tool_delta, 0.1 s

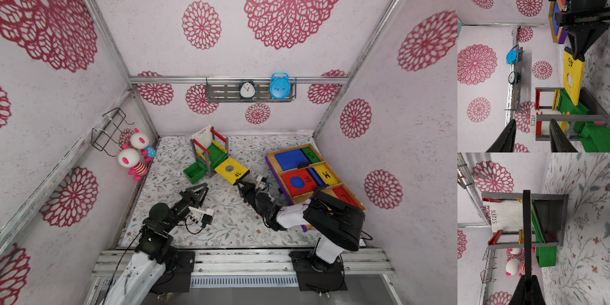R 46 672 373, -56 14 82, 11 99 -8, 6. L -97 562 285, 66 0 75, 0 100 0, 39. Camera 800, 0 77 64, 100 0 0

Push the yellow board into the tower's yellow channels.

R499490508512501504494 L500500500500500500501
